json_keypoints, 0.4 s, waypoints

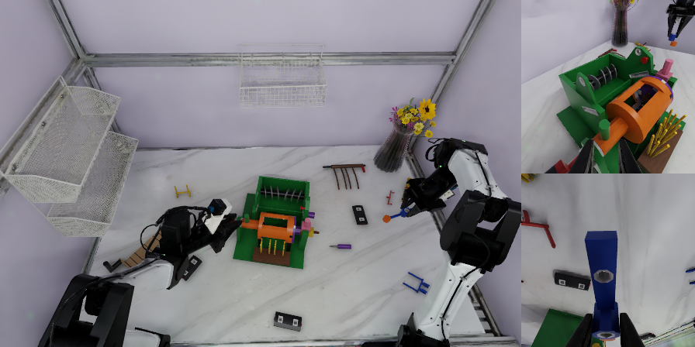R 364 -395 118, -2 27 -96, -96 -29 -6, 22. L 322 118 148, 57 -78 -26, -81 -59 -3, 23. Camera -116 60 878, 64 -2 -77, -2 -100 0
{"right": {"points": [366.7, -427.0, 233.6, 384.1, -389.0, 119.2, 344.2, -401.1, 116.7]}, "left": {"points": [253.6, 210.9, 179.2, 305.1, 105.2, 147.2, 339.9, 130.6, 148.3]}}

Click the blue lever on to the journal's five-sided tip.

{"right": {"points": [343.7, -383.2, 299.3, 360.9, -332.7, 191.3, 345.1, -343.6, 185.6]}, "left": {"points": [253.5, 210.9, 179.3, 304.8, 105.0, 147.2, 340.1, 130.7, 148.4]}}
